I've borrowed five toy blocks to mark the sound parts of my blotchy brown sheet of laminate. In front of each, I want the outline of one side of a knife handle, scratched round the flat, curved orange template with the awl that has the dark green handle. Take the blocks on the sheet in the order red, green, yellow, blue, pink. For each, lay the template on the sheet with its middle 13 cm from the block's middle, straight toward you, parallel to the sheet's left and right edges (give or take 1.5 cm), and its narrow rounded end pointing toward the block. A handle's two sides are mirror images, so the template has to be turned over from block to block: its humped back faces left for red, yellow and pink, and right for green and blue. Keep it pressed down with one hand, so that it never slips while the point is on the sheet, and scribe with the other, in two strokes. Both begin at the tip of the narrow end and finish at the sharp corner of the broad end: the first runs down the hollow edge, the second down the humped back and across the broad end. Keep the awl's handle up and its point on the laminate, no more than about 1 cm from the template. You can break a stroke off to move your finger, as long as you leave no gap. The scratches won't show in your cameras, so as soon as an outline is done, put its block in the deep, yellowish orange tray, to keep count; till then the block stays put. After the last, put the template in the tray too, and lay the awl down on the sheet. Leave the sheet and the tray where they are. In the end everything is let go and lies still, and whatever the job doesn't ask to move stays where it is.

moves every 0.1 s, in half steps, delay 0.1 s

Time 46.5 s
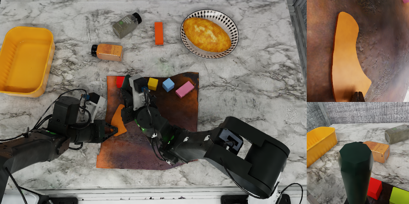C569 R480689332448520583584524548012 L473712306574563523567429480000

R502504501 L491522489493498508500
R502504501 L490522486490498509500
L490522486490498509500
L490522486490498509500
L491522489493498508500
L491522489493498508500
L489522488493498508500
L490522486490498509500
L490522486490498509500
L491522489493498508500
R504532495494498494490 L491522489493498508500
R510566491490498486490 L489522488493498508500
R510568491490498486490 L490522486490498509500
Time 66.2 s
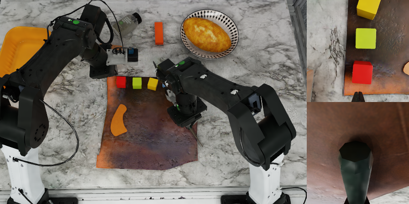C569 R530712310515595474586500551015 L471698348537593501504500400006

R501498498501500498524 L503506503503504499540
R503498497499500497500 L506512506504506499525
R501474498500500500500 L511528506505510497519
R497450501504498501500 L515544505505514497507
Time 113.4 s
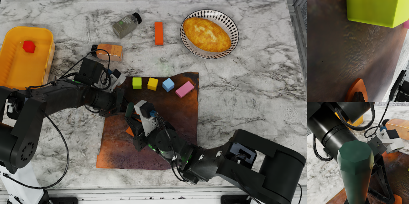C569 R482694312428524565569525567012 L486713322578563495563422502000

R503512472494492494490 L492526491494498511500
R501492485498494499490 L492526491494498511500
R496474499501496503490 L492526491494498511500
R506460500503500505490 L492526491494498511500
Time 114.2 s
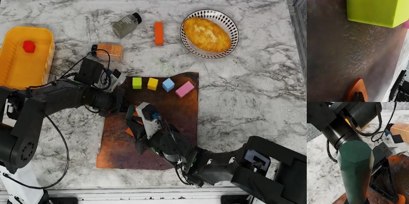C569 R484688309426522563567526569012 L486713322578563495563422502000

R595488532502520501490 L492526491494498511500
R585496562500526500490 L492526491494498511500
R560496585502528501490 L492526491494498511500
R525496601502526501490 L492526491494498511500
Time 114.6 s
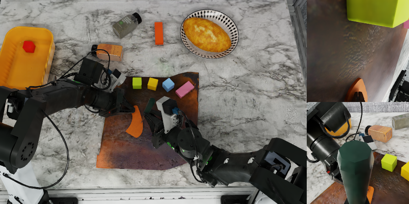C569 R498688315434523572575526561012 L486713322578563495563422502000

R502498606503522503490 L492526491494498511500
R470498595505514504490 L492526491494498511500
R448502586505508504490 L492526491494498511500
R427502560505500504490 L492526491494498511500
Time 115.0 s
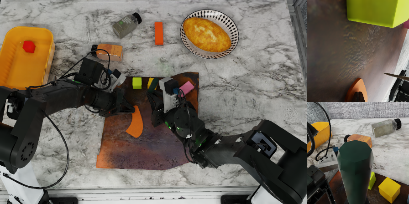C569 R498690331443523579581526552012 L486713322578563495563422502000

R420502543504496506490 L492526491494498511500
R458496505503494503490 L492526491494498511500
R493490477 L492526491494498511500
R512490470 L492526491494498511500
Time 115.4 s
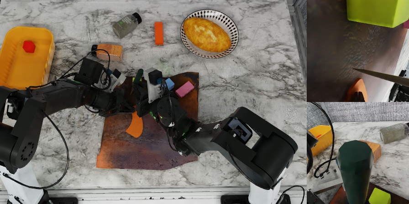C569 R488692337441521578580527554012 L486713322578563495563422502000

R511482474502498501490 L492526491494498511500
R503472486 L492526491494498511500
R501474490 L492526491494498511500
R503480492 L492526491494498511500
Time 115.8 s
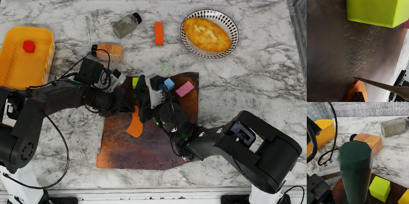C569 R490693333440523577580526555012 L486713322578563495563422502000

R502480494 L492526491494498511500
R501478496 L492526491494498511500
R501476498 L492526491494498511500
R503476499 L492526491494498511500
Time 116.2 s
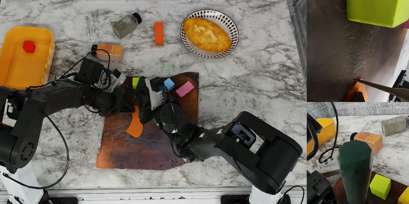C569 R490693332440523576580526555012 L486713322578563495563422502000

R503476499 L492526491494498511500
R503478499 L492526491494498511500
R502484501 L492526491494498511500
R500492500 L492526491494498511500
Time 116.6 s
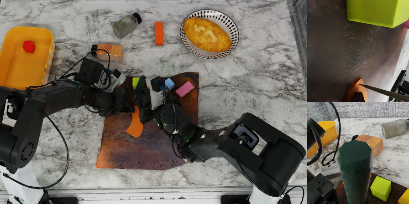C569 R490691332440522577579526555012 L486713322578563495563422502000

L492526491494498511500
L492526491494498511500
L492526491494498511500
L492526491494498511500
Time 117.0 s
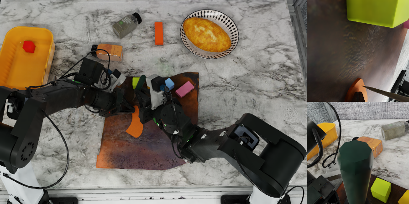C569 R490690332440521577579526555012 L486713322578563495563422502000

L492526491494498511500
L492526491494498511500
L492526491494498511500
L492526491494498511500
L492526491494498511500
L492526491494498511500
R507532498494498494490 L492526491494498511500
R515562494487500487490 L492526491494498511500
R515564494488500485490 L492526491494498511500
R512564496487500487490 L492526491494498511500
R511556499489500488490 L492526491494498511500
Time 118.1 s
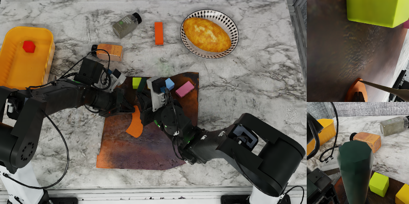C569 R491693331440523577580526554012 L486713322578563495563422502000

R513554500489500488490 L492526491494498511500
R518536504492502491490 L492526491494498511500
R521518507496502494490 L492526491494498511500
R526518504494504494490 L492526491494498511500
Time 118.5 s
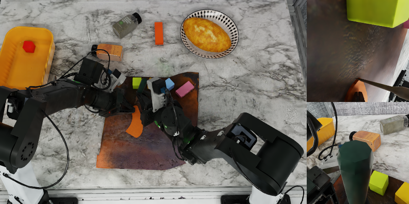C569 R491694331441523577580526554012 L486713322578563495563422502000

R528520503494504494490 L492526491494498511500
R528520499494502492490 L492526491494498511500
R523520495494502492490 L492526491494498511500
R516520484494498492490 L492526491494498511500
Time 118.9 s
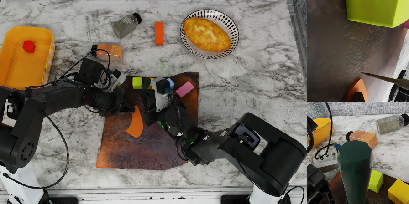C569 R494694331442524578581526553012 L486713322578563495563422502000

R507520473494494492490 L492526491494498511500
R508520469494494492490 L492526491494498511500
R509520467492494491490 L492526491494498511500
R510520465492494491490 L492526491494498511500
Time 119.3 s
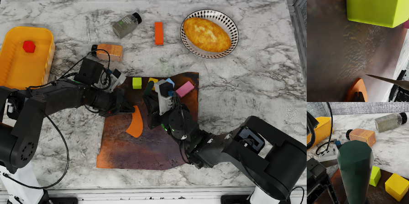C569 R496694329441524577581526553012 L486713322578563495563422502000

R510520465492494491490 L492526491494498511500
R509518467494494492490 L492526491494498511500
R509518467494494492490 L492526491494498511500
R508518469494494492490 L492526491494498511500
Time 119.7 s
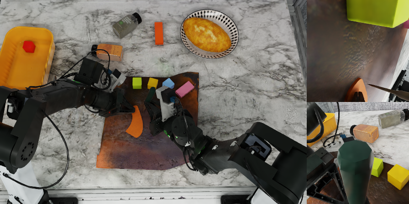C569 R497694323439526575579526555012 L486713322578563495563422502000

R510518470494494492490 L492526491494498511500
R510518470494494492490 L492526491494498511500
R508518469494492492490 L492526491494498511500
R505518466494492492490 L492526491494498511500
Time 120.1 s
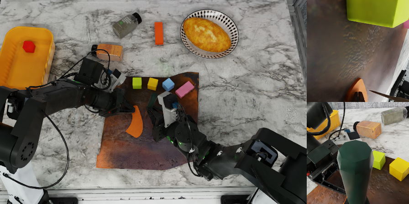C569 R498694319438526574578525557012 L486713322578563495563422502000

R503518467494492492490 L492526491494498511500
R501518465496490492490 L492526491494498511500
R501518466496490492490 L492526491494498511500
R501516466496490492490 L492526491494498511500
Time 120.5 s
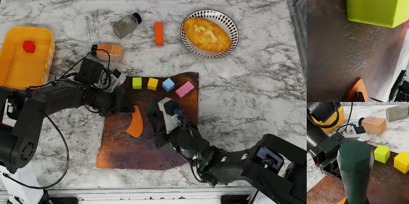C569 R499694314435527571576525560012 L486713322578563495563422502000

R499518466496490492490 L492526491494498511500
R494518466496490492490 L492526491494498511500
R494516468496490492490 L492526491494498511500
R491516470496488492490 L492526491494498511500
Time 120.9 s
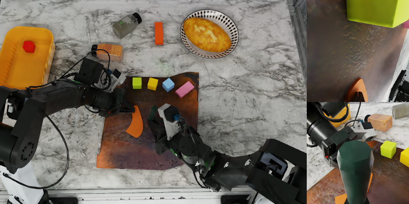C569 R498694309432527568573525563012 L486713322578563495563422502000

R491518472496490492490 L492526491494498511500
R480520477496490492490 L492526491494498511500
R473522480496488492490 L492526491494498511500
R472524484496490492490 L492526491494498511500
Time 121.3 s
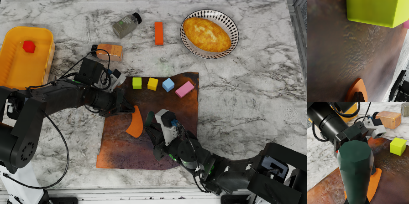C569 R496694305429528565570525566012 L486713322578563495563422502000

R471526486496490492490 L492526491494498511500
R471524486496490492490 L492526491494498511500
R472524489496492492490 L492526491494498511500
R475524494496492492490 L492526491494498511500
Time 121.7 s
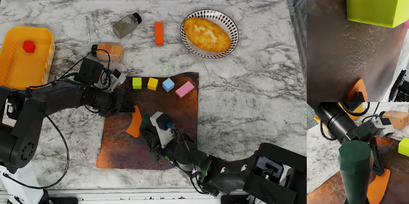C569 R493694303427527563569525568012 L486713322578563495563422502000

R475524498496494492490 L492526491494498511500
R476524502496496492490 L492526491494498511500
R475522506496496492490 L492526491494498511500
R475524517496498492490 L492526491494498511500
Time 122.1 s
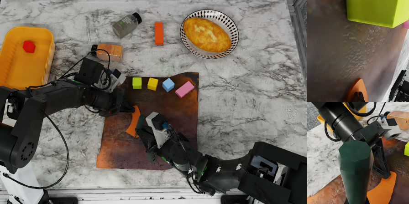C569 R490694303426527562567525570012 L486713322578563495563422502000

R480524527496502492490 L492526491494498511500
R478524528496502492490 L492526491494498511500
R475526525496500492490 L492526491494498511500
R473526523496500492490 L492526491494498511500
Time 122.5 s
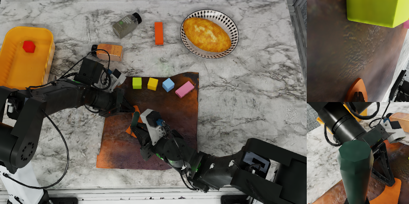C569 R486694305426526562567525569012 L486713322578563495563422502000

R474526521496500492490 L492526491494498511500
R480526521496500492490 L492526491494498511500
R486528523496500492490 L492526491494498511500
R492528523496502492490 L492526491494498511500
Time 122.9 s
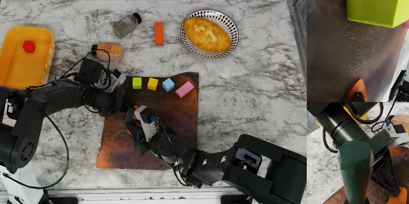C569 R483694308426526562567525569012 L486713322578563495563422502000

R497528520496502492490 L492526491494498511500
R497506516499502497490 L492526491494498511500
R497484516501500503490 L492526491494498511500
R503472509503500505490 L492526491494498511500
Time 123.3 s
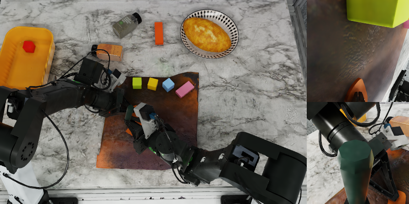C569 R482694310427525563568526568012 L486713322578563495563422502000

R507460504504500506490 L492526491494498511500
R504460495504498506490 L492526491494498511500
R501474485503496503490 L492526491494498511500
R500500487 L492526491494498511500
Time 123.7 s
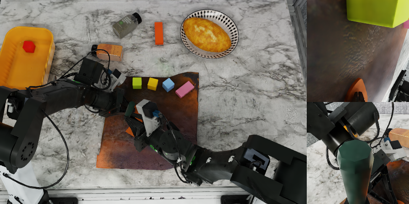C569 R483686310426519565567528569012 L486713322578563495563422502000

R503512492497496495490 L492526491494498511500
R501512496497498495490 L492526491494498511500
R501510498 L492526491494498511500
R500508500 L492526491494498511500
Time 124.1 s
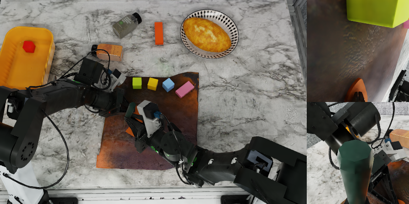C569 R483686309426518564567528569012 L486713322578563495563422502000

R500508500 L492526491494498511500
R500508500 L492526491494498511500
R500506500 L492526491494498511500
L491526490494498511500
L492526491494498511500
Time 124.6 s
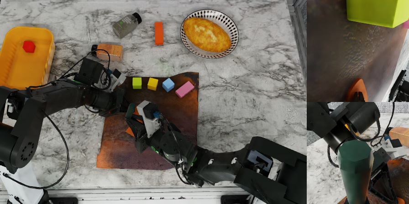C569 R483687309426520564567527569012 L486713322578563495563422502000

L492526491494498511500
L492526491494498511500
L492526491494498511500
L492526491494498511500
L492526491494498511500
R510506495494498492490 L500502500501500504500
R522516491489496482490 L509476510508502496500
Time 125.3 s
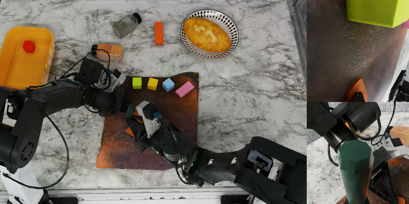C569 R483687309426521564567527569012 L486713322578563495563422502000

R549534485474498464490 L517460512510504491500
R573558482460502449490 L523444514511506487500
R604574474444508433490 L519426506511508487500
R624582464432512425490 L516408501511510487500
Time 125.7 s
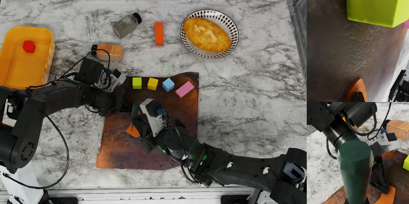C569 R488685308427530561568525569012 L486713322578563494563422503000

R622564463425516427490 L504396499518516489500
R620548462424520430490 L494388500527522494500
R611552465419522433490 L485408514543534504500
R607554464416522436490 L479434525555544512500
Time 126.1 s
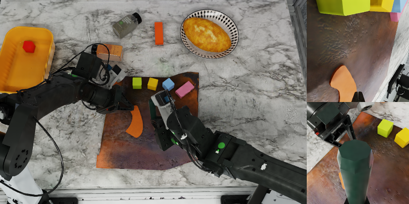C569 R503686307447567551580521556012 L485704322577564492564423495000

R603554465415524440490 L481460538567556520500
R599550463413526444490 L485478544575564527500
R595542462412528447490 L490488547574570531500
R592534465413530452490 L495494545570574532500
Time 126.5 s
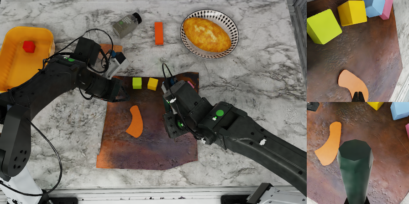C569 R515688308471591528591517539012 L482699328568573495565437458000

R585534472412532454490 L499490542565580532500
R585534474413534456490 L502486539561582531500
R571542488422534463490 L502484537557584532500
R564548498430532470490 L502484537553586530500
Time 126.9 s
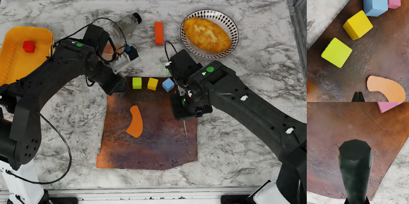C569 R524691312490599498598510518012 L481700336553585497551466421000

R546562507448526478490 L504488533545582530500
R531574515465520484490 L505494529539578528500
R522580497475512487490 L513490525531560521500
R514582490482508490490 L518482527525546513500
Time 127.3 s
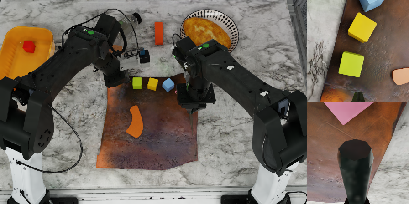C569 R530700318496598480600505505012 L481701343538592499520490402000

R513570479484506492490 L524476523518526504500
R519562468480506489490 L525472519514514496500
R520546465479506489490 L522474510508504494500
R521534463479506489490 L521476507504502493500
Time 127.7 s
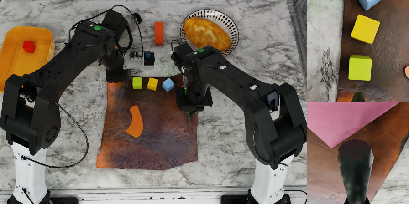C569 R530708318497598478600504504012 L482701346534594500507498400000

R520526465479506489490 L523476508504502493500
R520522465479506489490 L523476508504502493500
R520522467480504489490 L521476505504502493500
R520522467480504489490 L520476503504502493500
